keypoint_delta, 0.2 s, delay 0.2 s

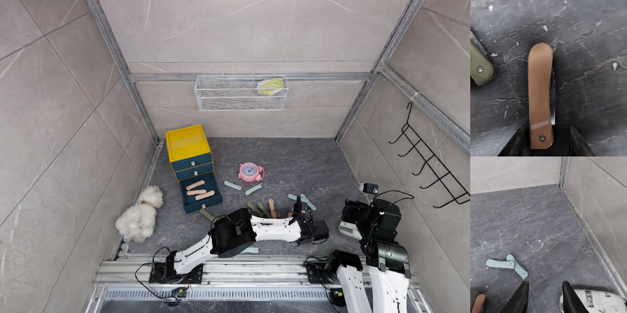R 425 647 324, 22 51 83, 97 0 -26, 33. L 240 860 296, 8 91 41, 97 2 -22, 40. Camera 875, -1 76 65, 100 1 0

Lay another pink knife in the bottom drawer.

R500500500 L498501501472500505531501492
